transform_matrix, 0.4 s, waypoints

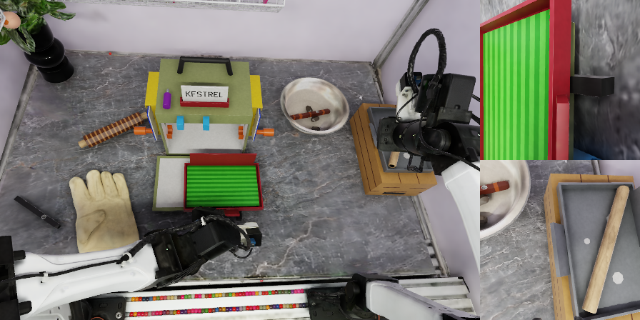R 330 -376 228, 56 -27 -78, -15 -96 22, 18. L 202 -1 56, 64 -35 -69, -73 2 -69, 6. Camera 12 22 734, 44 -10 -89, -5 -99 9
right matrix: 0.812 -0.153 0.563 0.330 0.002 -0.964 -0.266 -0.376 0.583 0.218 -0.783 0.228; gripper: 0.018
left matrix: -0.250 -0.728 0.638 0.202 -0.937 0.016 -0.348 -0.001 0.243 -0.685 -0.686 0.056; gripper: 0.006

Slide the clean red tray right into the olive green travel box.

left matrix: -0.241 -0.714 0.658 0.211 -0.930 -0.024 -0.367 0.000 0.278 -0.700 -0.658 0.060; gripper: 0.000
